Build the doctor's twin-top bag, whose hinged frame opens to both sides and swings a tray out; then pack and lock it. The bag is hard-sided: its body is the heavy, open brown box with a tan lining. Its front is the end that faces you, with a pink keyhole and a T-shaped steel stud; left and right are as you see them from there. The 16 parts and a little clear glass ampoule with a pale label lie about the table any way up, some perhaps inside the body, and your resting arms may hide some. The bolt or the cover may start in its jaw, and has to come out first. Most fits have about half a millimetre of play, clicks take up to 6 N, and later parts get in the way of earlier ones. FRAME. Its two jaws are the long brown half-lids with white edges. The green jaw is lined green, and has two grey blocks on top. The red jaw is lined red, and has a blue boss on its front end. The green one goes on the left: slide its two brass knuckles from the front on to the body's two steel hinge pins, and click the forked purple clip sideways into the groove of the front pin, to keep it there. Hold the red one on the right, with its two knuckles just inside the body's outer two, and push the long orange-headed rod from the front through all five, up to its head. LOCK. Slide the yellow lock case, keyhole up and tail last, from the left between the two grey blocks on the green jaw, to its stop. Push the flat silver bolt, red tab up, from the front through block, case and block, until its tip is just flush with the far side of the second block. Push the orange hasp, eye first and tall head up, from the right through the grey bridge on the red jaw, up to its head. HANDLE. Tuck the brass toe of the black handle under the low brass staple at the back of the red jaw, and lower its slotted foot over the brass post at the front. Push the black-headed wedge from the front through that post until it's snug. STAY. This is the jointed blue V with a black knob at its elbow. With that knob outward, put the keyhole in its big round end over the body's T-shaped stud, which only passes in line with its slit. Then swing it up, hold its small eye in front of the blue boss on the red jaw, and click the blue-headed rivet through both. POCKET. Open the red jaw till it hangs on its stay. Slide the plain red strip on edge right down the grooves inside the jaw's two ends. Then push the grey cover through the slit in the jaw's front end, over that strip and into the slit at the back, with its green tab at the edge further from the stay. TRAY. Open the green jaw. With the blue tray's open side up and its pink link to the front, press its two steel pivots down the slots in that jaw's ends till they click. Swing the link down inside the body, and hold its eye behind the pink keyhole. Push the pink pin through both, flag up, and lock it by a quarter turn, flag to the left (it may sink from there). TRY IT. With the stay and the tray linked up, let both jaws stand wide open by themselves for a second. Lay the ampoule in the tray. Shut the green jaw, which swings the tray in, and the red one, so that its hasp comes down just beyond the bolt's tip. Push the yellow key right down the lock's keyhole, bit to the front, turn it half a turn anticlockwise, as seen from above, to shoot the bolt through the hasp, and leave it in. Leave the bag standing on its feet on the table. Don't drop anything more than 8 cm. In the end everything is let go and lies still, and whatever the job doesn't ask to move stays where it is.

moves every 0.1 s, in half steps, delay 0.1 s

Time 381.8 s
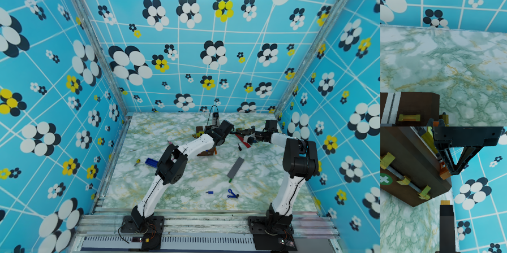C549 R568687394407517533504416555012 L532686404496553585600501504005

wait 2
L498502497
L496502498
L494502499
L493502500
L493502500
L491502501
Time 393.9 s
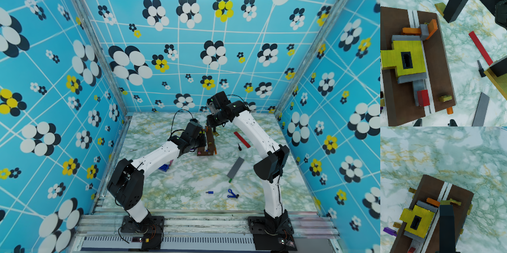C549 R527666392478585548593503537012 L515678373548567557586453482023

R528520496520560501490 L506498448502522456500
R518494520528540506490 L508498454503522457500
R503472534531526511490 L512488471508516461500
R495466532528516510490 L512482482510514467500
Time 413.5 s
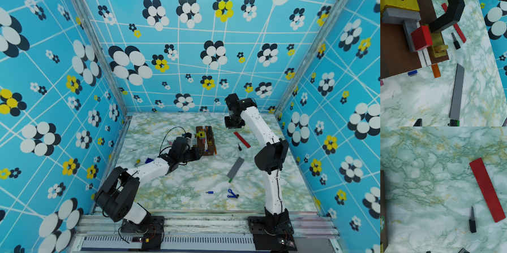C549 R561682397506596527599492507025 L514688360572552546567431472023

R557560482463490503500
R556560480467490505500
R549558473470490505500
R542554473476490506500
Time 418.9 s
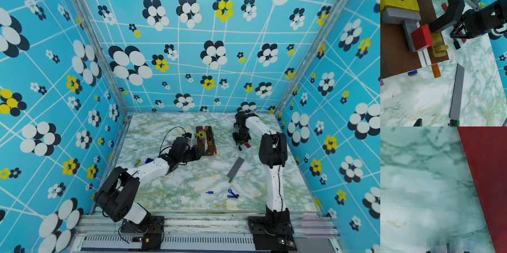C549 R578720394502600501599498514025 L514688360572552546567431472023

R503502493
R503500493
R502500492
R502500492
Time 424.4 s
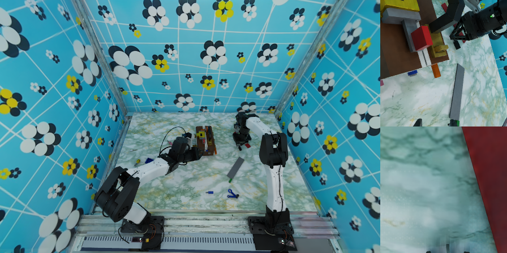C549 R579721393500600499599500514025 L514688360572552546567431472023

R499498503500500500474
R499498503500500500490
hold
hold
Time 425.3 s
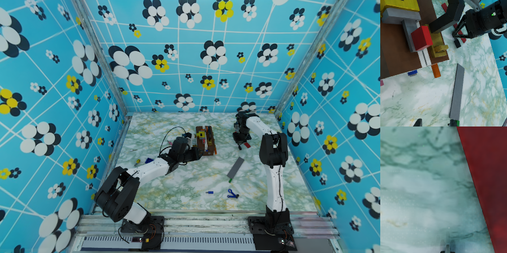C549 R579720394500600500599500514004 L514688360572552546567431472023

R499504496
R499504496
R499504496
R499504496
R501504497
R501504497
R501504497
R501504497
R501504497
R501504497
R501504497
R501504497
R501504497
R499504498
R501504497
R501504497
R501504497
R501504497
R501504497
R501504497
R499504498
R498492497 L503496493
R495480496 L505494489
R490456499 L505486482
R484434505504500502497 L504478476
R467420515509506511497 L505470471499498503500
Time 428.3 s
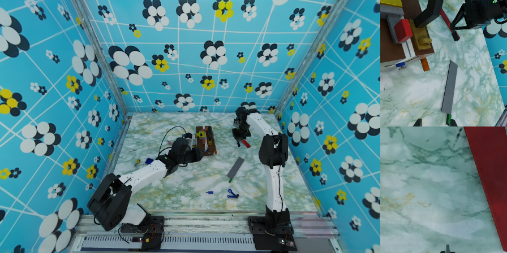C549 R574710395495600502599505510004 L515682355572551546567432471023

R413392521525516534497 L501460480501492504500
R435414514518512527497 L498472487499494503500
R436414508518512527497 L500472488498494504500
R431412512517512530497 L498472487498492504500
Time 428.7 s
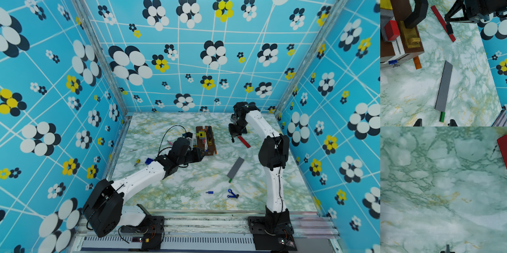C549 R564700397483598510599516505004 L515676353571551549568433472023

R423400510519512533497 L501464483499492506500
R434410512519508528497 L500468486499494503500
R433404508517508530497 L498468489499494503500
R434400505516508532497 L496472491501492504500
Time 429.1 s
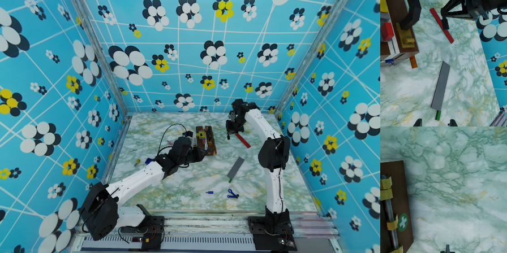C549 R556693397474595515596526501004 L515671351569552550570433473023

R426392501518508534497 L498466487501492504500
R438408497516506528497 L500468488501494502500
R436402494515504531497 L497466492501492502500
R435396495515506533497 L493466493501492504500
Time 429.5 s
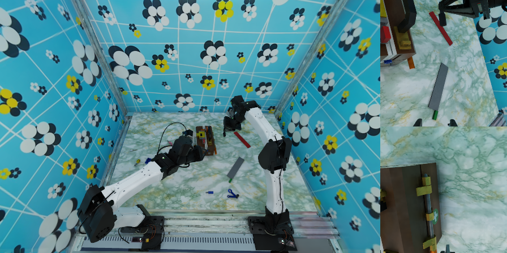C549 R548684396464592518593537497004 L515667350567553552571435475023

R427386495517506537497 L495460492501492504500
R440402496515504531497 L495466492501494504500
R440396492515502531497 L494468494501492504500
R438390490515502533497 L492470496501492504500
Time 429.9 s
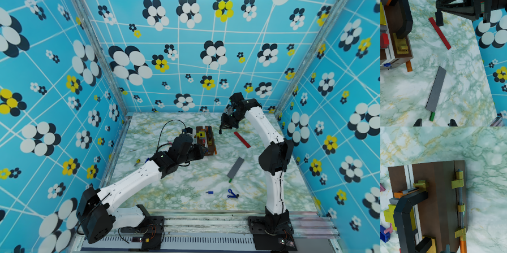C549 R541675395454586521587548495004 L515661350565553555573436476023

R432382485514502536497 L492464496502490506500
R443400482513500530497 L495470496501492504500
R444396477513498530497 L492470498501492504505
R445392474512498533497 L488472503501490504505
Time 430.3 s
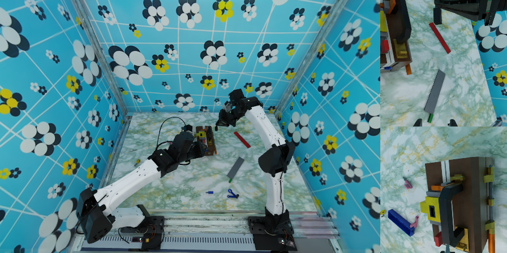C549 R535666393446581523582557495004 L515657350562553557574437477024

R440380470512498537497 L487466506502490506500
R450396475511498531497 L491474504501492504500
R450388471512496533497 L489478509502492506500
R450386468512496533497 L485486514498490508500
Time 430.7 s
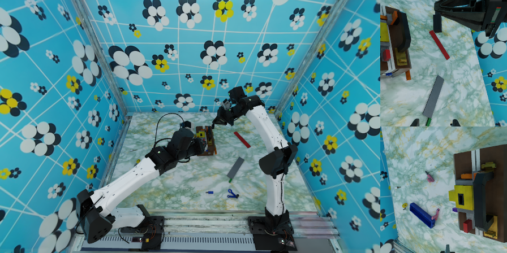C549 R529657390437574523575565494004 L513651351560552560575438479028

R445382457510494537497 L483480521501488509500
R454396463510494529497 L488486518500492507500
R454392459509492532497 L485494524498490508500
R454392456508492533497 L484496530499490510500
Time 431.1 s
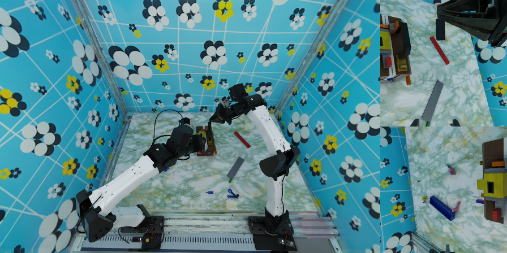C549 R523648385429567523568573494004 L512646352558552563576439480028

R451392444504490536497 L483492535501490509500
R458434451503492529497 L485496539501490509500
R470472465503494522497 L486502538501492509500
R478508481501496516497 L493508536501494509500
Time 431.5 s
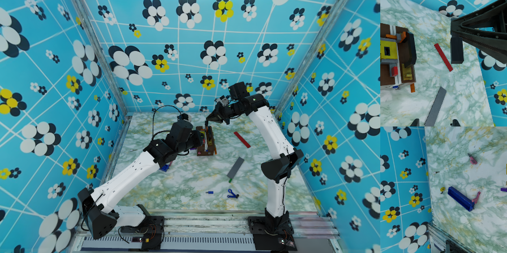C549 R519642377422561518560579491004 L510644358554552566578440483028

R477504498504496514497 L494512528500496507500
R477498505509496513497 L500510522500498507500
R481486503513496513497 L505508518
R483486499512496511497 L507506517
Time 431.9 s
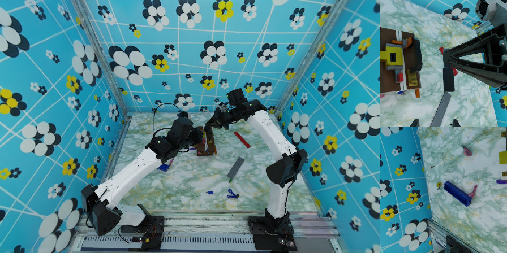C549 R518650377422561515560579487004 L509645360552554566580442485028

R483478497512496511497 L505508516
R483468497513496513497 L504506514
R483468497512496511497 L504502514
R485470495512496511497 L505502516
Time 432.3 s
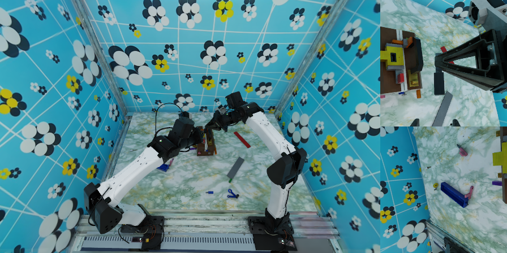C549 R518654378423562515560579486004 L510647361551555566580443485028

R485474495511496510497 L507502517
R485478495511496510497 L507502517
R485470495511496510497 L505500516
R485464495512496511497 L504496514
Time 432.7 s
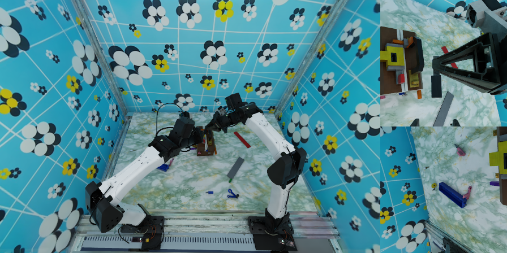C549 R518656378423562514560578486004 L510648362551555566581443485028

R485458495512496511497 L503496512
R485458495512496511497 L505498511
R485458495512496511497 L505498511
R485460495512496511497 L505498511
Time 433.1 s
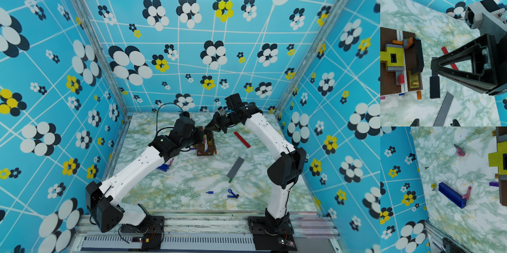C549 R518656378423562514560579486004 L511648362551555566581443485028

R485458495512496511497 L503498512
R486460493512494511497 L503498512
R487460494511494510497 L502498511
R486460493511496510497 L503494508
R487460494511496510497 L502494506
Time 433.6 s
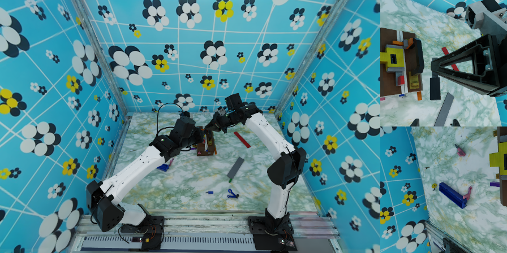C549 R518656378423562514560579486004 L511648363551555566581443485028

R487460494511496510497 L502496506
R487460494511496510497 L501498504
R487460494511496510497 L501498504
R487460494511496510497 L501498504
R487462494511496510497 L501498504
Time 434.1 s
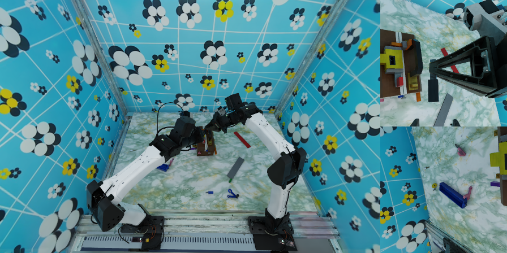C549 R517656378422561514560579486004 L511647363551555566581443485028

R491468497510496508497 L501500504
R493478500508498504497 L501500504
R497490502
R498492504
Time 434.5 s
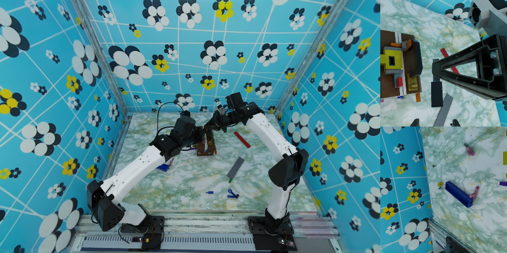C549 R516652377420559515558581490004 L511647363551555566581443485028

R498492504
R498492504
R498492504
R498492504
R498492504
R499492506
R503494508
R502498506
R503502505
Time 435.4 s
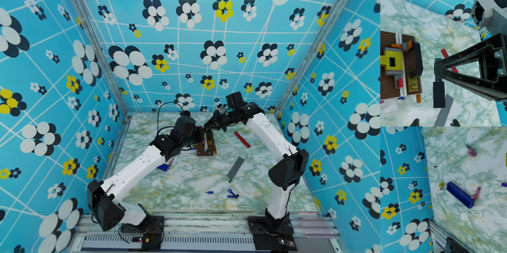C549 R516651377420558516557582491004 L511647364551555567581443485028

R503502505
R503502505
R503502505
R503502505
R503502505
R502504503
R501506502
R499506503
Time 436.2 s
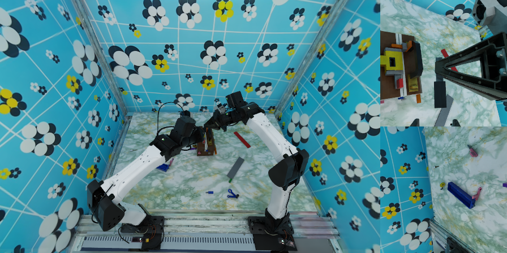C549 R516650377420557516557582492004 L511647364551555567581443485028

R499506503
R499506503
R501508502
R501508502
R501508502
R501508502
R501508502
R501508502
R501508502
R501508502
R501508502
R501508502
R501508502
R501508502
R499508503
R500508500
R498506501
R498506501
R498506501
R498506501
R498506501
R498506501
R498506501
R498506501
R498506501
R498506501
R500506500
R500504500
hold
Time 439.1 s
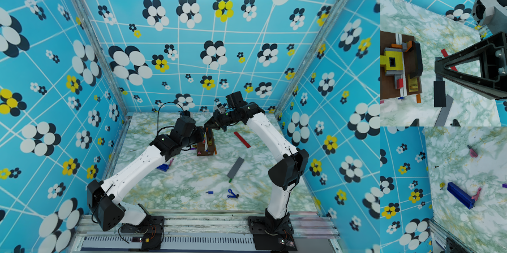C549 R516651377420557516557582492004 L511647364551555567581443485028

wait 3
L508504504500498500500
L515508509499496498500
L520512516497494499500
L523510516499494498500
L520506513499494498500
L518502510
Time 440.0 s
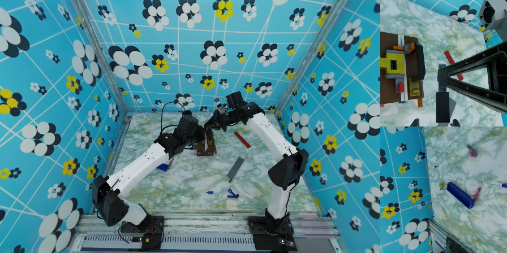C549 R516651377420558516557582492004 L513650367548556567582444488028

L518498505
L513500506
L513504506501498497500
L513506508
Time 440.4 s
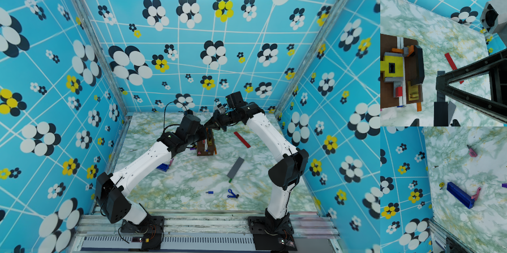C549 R516651377420558516557582492004 L514651369547556568582444489028

L512504507
L509502503
L509496499
L508494497
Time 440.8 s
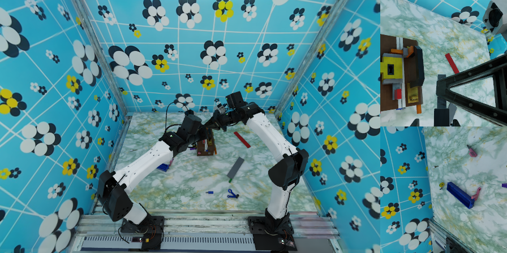C549 R516651377420558516557582492004 L515652370547556568582444489028

L508496497
L507498496
L507498496
L507498496
L505498497
L505498497
L507498496
L507498496
L507498496
L507498496
L507498496
L503498498
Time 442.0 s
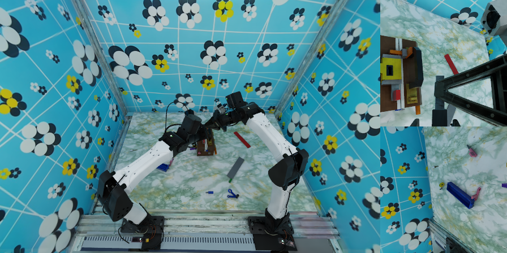C549 R516651377420558516557582492004 L515652370547556568582444489028

L503498498
L503498498
L503500498
L503500498
L503500498
L503500498
L503500498
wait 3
L503500498
L504500495
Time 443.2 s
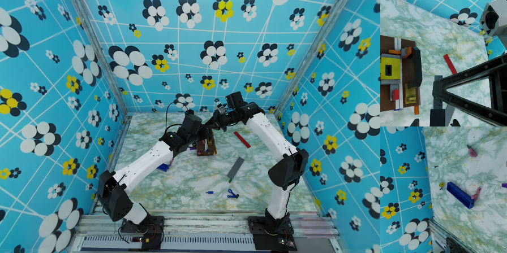C549 R516651377420558516557582492004 L515652370547555568582443489028

L505500497
hold
hold
hold
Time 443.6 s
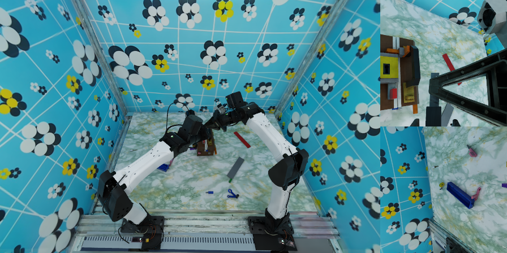C549 R516651377420558516557582492004 L516651369548555568582443489028

hold
L497502502500500500472
L495500503500498500472
L495500503500498500489
L497500502499500498490
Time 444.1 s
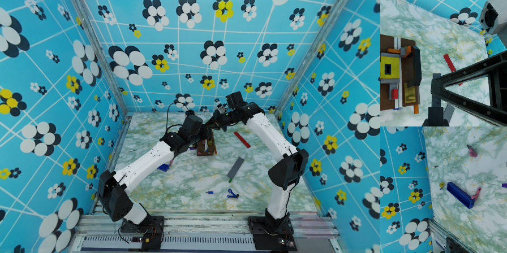C549 R516651377420558516557582492004 L516652369547556569582443490011

L497500502499500498490
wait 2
R500500500500502500514
R500500500500502500514
R500500500500502500511
R501496502
R501494502
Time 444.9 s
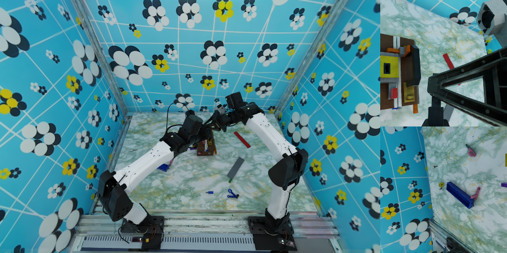C549 R516652377420558515557582490016 L516652369548556568582443490011

R501494502
R503496501
R503494501
R507492500
R511488498
R521480496
R531474492
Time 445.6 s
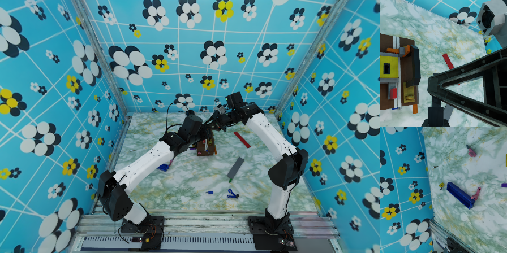C549 R516652377420558516557582490016 L516652369548556568581443490011

R537466490
R536458486
R529462486506498501500
R519468485506496501500
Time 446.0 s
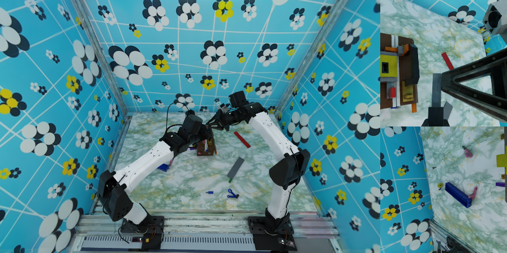C549 R520651378421559516557581488016 L516652369549556567581442489011

R508468483507494503500
R505464482507494503500
R503464483508496504500
R503464486508496504500
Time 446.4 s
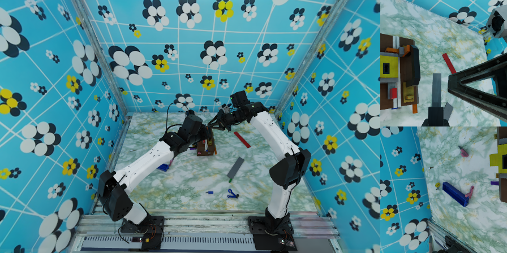C549 R522651378421560515558580487016 L516652369548556568581443490011

R503466486508496504500
R503466486508496504500
R503466486508496504500
R503466486508496504500
R503466486508496504500
R503468486508496504500
R502470489505498504500
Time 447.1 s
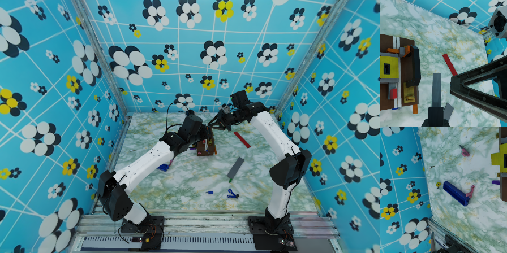C549 R522650377421559515558581489016 L516652370548556568581443490011

R503478493
R502490499
R502496499
R502496499
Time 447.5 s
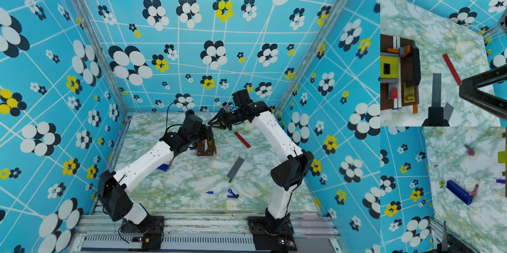C549 R522647376420558516557582491016 L516652370548556568581443490011

R502496499
R502496499
R502496499
R502496499
R502496499
R502496499
R502496499
R502496499
R500496500
R500496500
R500496500 L491500494
R500496500 L481500486499498503490
R500496500 L464500474499498506490
L451496462498496508490
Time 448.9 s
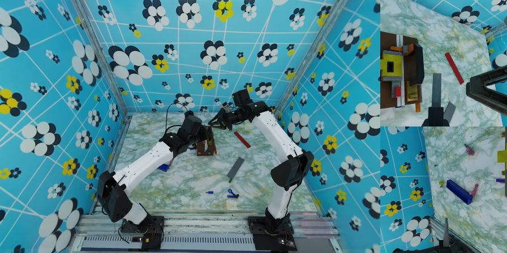C549 R522647376420558516557582490016 L515653369547556568582443490011

L440508449495494515490
L434522440494494520490
L436536439493494526490
L447554437491492534490
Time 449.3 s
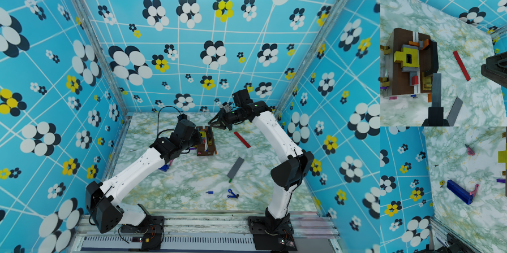C549 R522647376420558516557582491016 L506652362542558569584446494011

L457564438493490540490
L468560447493492536490
L483568459495488539490
L498570468500486543490
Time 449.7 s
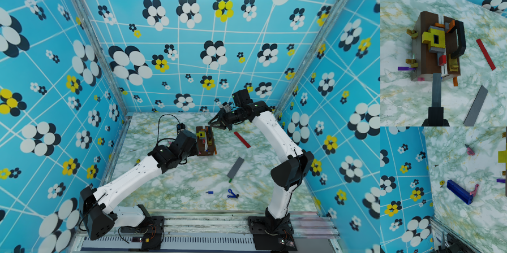C549 R522647376420558516557582491016 L501660353531566569592460497011

L504558476501488535490
L518568491500488536490
L525564502503486534490
L539560505506488534490
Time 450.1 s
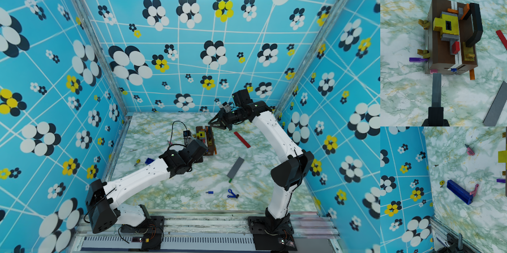C549 R522647376420558516557582491016 L503669350518570570597475500011

L556550509508492531490
L560534518511490524490
L560526523511492521490
L560526523512492518490
